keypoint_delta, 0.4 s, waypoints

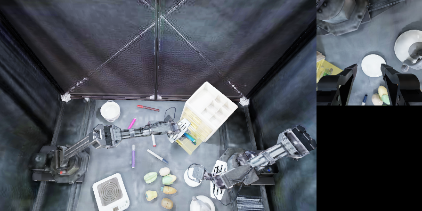R 289 941 84, 10 99 11, -28 13 -95, 41. L 199 1082 343, 54 83 13, -62 50 -61, 25. Camera 1134, 2 90 44, 100 -3 0

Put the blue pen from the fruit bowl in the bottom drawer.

R498500500504498506501500497 L489481490500501497504495503
